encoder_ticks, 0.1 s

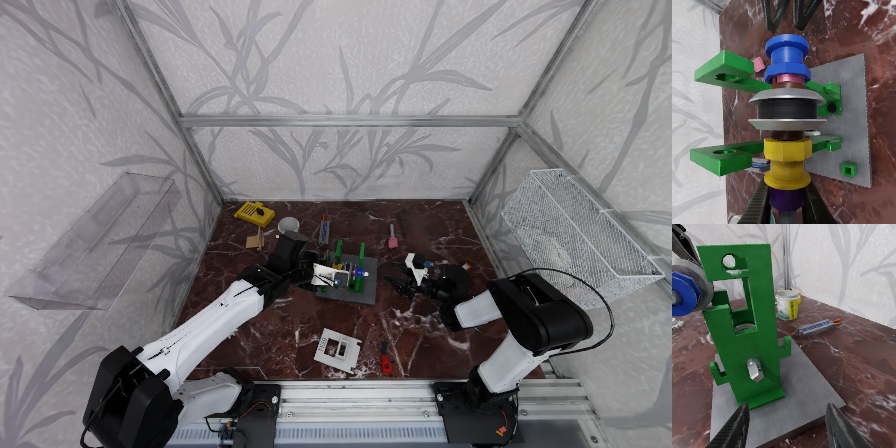R joints 10 102 19 72 -48 -6, 321 -119 117, 51 85 -12, 85 -52 -3, 55. L joints -30 74 52 -21 16 73, 297 79 183, 46 -59 -66, -76 13 -64, 22. Camera -51 61 800, 64 -1 -77, -1 -100 0
2167,3212,2267,2871,1498,1984,55,1712,2893,2638,1812,2232,2882,22

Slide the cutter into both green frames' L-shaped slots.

2167,3212,2267,2871,1498,1984,55,1718,2907,2651,1805,2239,2886,11
